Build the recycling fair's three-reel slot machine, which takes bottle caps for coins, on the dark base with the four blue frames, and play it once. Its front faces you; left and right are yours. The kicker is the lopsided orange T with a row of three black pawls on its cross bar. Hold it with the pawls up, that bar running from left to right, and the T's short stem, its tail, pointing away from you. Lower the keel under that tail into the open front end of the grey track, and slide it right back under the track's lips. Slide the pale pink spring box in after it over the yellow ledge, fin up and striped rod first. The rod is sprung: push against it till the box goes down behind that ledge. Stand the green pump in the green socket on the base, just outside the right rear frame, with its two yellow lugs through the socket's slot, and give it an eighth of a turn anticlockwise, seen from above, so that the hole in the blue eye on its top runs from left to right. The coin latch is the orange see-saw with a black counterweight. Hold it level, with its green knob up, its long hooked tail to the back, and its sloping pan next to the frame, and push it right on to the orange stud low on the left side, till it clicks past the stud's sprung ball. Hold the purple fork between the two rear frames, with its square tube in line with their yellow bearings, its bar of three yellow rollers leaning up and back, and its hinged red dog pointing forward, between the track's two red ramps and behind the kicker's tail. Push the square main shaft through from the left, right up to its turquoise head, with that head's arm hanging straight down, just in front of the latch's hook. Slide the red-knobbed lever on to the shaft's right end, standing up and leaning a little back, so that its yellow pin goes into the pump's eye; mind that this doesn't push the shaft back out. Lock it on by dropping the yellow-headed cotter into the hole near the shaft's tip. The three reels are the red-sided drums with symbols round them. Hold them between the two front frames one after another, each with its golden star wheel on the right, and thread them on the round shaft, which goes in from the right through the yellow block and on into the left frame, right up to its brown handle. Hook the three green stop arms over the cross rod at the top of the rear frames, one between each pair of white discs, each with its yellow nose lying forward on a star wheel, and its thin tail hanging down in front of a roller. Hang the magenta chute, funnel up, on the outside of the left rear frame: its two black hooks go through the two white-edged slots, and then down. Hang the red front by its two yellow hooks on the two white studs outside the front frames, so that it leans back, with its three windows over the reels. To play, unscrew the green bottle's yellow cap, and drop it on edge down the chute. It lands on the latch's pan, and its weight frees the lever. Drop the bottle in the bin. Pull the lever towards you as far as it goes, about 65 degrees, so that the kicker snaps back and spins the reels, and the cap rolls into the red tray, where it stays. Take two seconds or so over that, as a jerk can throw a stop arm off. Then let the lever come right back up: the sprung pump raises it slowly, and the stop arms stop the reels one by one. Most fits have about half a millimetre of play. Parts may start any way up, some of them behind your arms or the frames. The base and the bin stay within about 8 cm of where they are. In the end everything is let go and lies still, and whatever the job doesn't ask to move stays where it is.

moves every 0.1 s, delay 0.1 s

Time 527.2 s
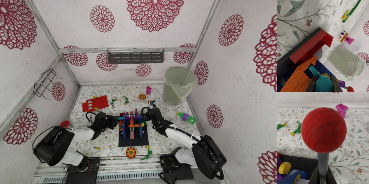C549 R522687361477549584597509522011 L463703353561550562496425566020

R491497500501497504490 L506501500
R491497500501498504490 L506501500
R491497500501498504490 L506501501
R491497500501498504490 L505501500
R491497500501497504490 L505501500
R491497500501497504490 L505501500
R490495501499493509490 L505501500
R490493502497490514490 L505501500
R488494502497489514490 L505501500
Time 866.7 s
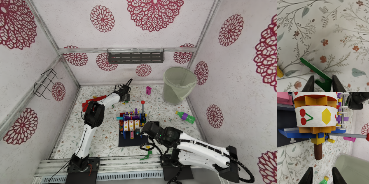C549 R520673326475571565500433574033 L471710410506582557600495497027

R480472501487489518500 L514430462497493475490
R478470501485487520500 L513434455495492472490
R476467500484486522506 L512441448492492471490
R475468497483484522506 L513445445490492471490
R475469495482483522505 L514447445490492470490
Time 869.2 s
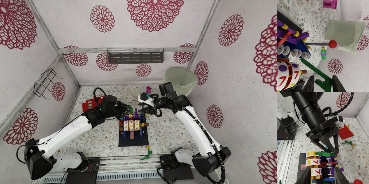C549 R503636334413548509504489599039 L487655346565556552535418545027

R500502502 L501483493501499491490
R500501502 L501484495502499493490
R500501501 L501484497502500494490
L501485497502500494490
L500485498502500494490
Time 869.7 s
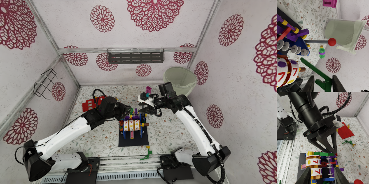C549 R503637334413548509504490599039 L487655344566555552533417546027

L500485498502500494490
L501487498502500495490
L501491498501501496490
L501497499
hold
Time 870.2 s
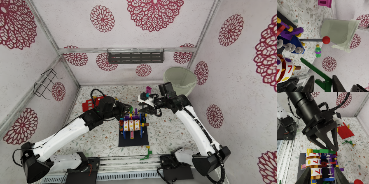C549 R503637334413548509504490599039 L487651344568550554528415544027

L501502498
L501501498
hold
hold
hold
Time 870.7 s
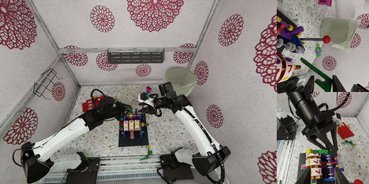C549 R503637334413548509504490599039 L488651344568550553528415544027

hold
hold
R496502500
R491505500500501500500
R485509502500503499500
R482511503499503499500
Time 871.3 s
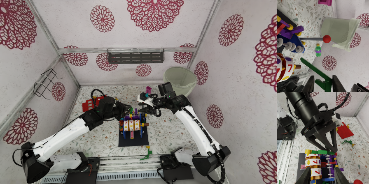C549 R502637334413549509505490599039 L488651344569550553528415544027

R483510504500504500500
R489505506501505500500
R491506506501504501500
R492503506501503501500
R492505505
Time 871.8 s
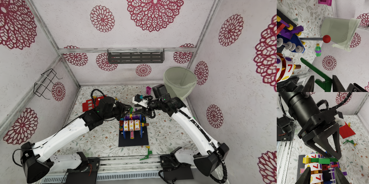C549 R496641334415551511507491599039 L488651344569550553528415544027

R493503503
R493505503
R492506504
R491507504
R492507504
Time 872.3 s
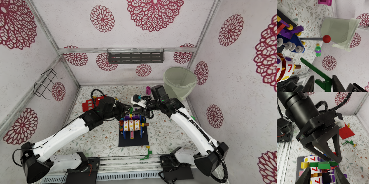C549 R494641334414550512508490599039 L488651344569550553528415544027

R494506504
R496505503
R497505503
R497505503
R498505502
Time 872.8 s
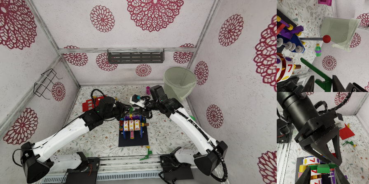C549 R493642335414550512508490599039 L488651344569550553528415544027

R498504502
R499502501
hold
hold
hold
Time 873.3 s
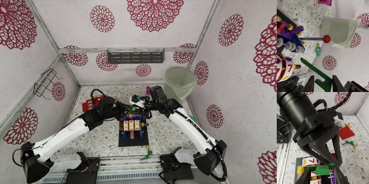C549 R493643335414550513509490599039 L488651344569550553528415544027

R500500500500500500461
R500500500500500500461
R500500500500500500482
R500500501500500500482
R500500500500500500482
R500500500
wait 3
L500500500500500500522
L500500500500500500522
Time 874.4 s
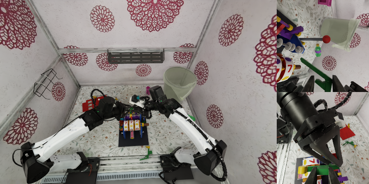C549 R492643335414550512508490599019 L488651344569550553528415544029

L500500500500500500519
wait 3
L498499499
L495497498
L489493494
L485492491
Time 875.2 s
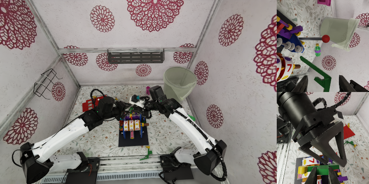C549 R492643335414550512509490599019 L487649343569548553527414543048

L486495492
L486499493498499503500
L488502494498499504500
L488502495498499504500
L488499496498499503500
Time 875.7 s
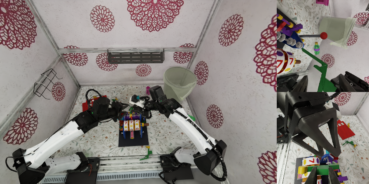C549 R492643335414550512509490599019 L484646340570548553527414543048

L488498496
L489497497
L490496496
L492495497
L494496498
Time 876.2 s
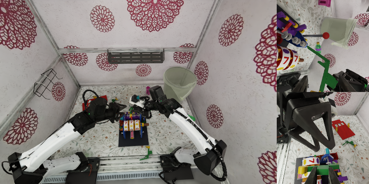C549 R492643335414550512509490599019 L480645338569550553528415544048

L496497500
L497497501
L497496502
L497496502
L498495502
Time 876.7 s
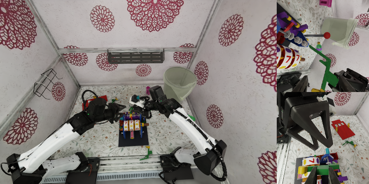C549 R492643335414550512509490599019 L479646337568550553528415544048

L499496501
hold
hold
hold
hold
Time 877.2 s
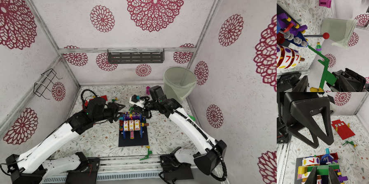C549 R492643335414550512509490599019 L479644337568550553528415544048

hold
R501503505498502497490 L494502501500501503500
R501505510495503495490 L487505502501503507500
R501511518490506490490 L474510503501506513500
R500513524487508485490 L465515501501509519500
R502516526485510482490 L460519499500512522500
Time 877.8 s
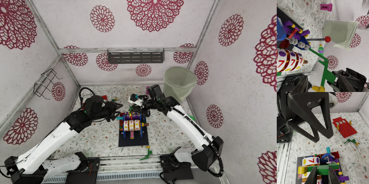C549 R491645339417555510509496599019 L471645340564555553536417543048

R505519525483511480490 L459523496499514525500
R508520520484511481490 L459527494498516526500
R509519515485510483490 L459529492497516527500
R510515508488508486490 L458528492497516526500
R509511506490507488490 L457526492497516526500
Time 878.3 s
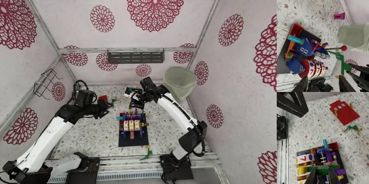C549 R489649347428570507518508598019 L456649342553571547561430537048

R508511502492506490490 L456526492497516526500
R506512501494505492490 L456525492497516526500
R506511500495504493490 L470520491497513520500
R506517499497503494490 L468520493497512520500
R505524498497503495490 L464520495498512522500
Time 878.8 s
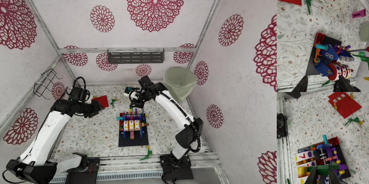C549 R490652348433575505522513597020 L440655341538584539583450526048

R505530496498502495490 L454521498498511525500
R504527496500502497490 L451522498498512527500
R502510498503502499490 L465518496497510521500
R502505500505502500490 L468516496497510520500
R501504501505502500490 L470515496497509518500
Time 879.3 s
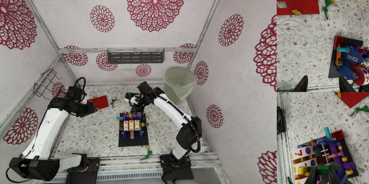C549 R491663346437577501523518596020 L426660342522591536594470517048

R503509499504502499490 L467515497497507518500
R503506500503502499490 L475513496496505514500
R502501501503502499490 L479514495496505512500
R503498502502502498490 L482514495495504511500
R503498501502502498490 L481514495495503511500
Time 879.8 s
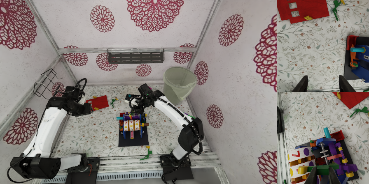C549 R491666346435576503523516596020 L417661343511593536599485508048

R503498500502502498490 L483515494495503510500
R503498500501502498490 L485515494495502509500
R503498500 L486516494495502508500
R503499500 L486516494494502508500
R502499500 L486516495495501508500
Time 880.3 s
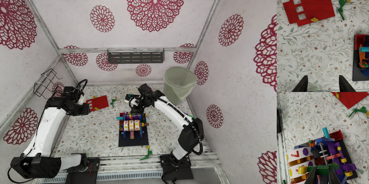C549 R491666346436577505524514596020 L413662343506593536600492504048

R502499499 L488515495495501507500
R501499499 L492515495495500505500
L494513495495499504500
L495513496495499503500
L495513496495499503500
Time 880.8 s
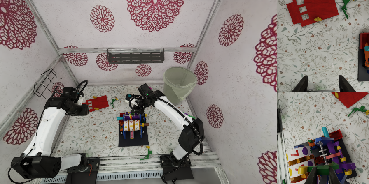C549 R491666346437577505525514596020 L411663342502594535600497502048

L496513496495499503500
L496511496496499502500
L497507497
R500498501 L499503498
R499498501
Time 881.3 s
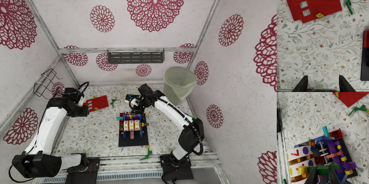C549 R492666346437578504525515596020 L410666341500595531600499503048

R499498501
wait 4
R500500499
R500500498
R500499495
R500499493
R502499493501499500490
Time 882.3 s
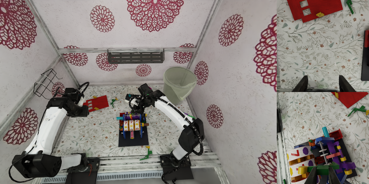C549 R491665346437577505525514596020 L410666341500595531600499503048

R505501494
R506504495500498499490
R507507495499496499490
R506509494498492499490
R506508494498489500490
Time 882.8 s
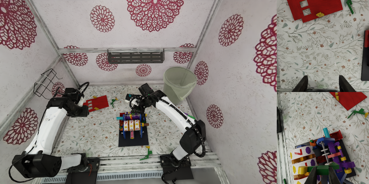C549 R492663345436577506523512597020 L410666341500595531600499503048

R505507494498487501490
R503508494497486501490
R503509494497486500490
R503510493496486500490
R503509493496485501490
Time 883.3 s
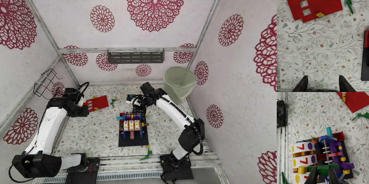C549 R494663344435576498510511599020 L410666341500595531600499503048

R503509493496485501490
R502509493496489501490
R501509493496492500490
R500508493495495500490
R500508494494497500490
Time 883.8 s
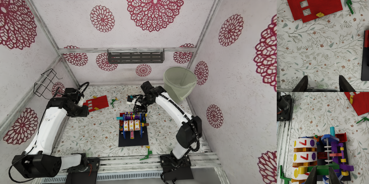C549 R495663344435575492498509600020 L410666341500595531600499503048

R500508494494498500490
R499508494494498501490
R500508495494498500490
R501507496495499500490
R501504499
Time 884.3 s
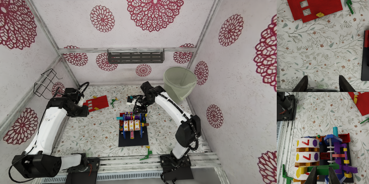C549 R494665343435575487495514599020 L410666341500595531600499503048

hold
hold
hold
R500502499500500500509
R500503499
R500506499
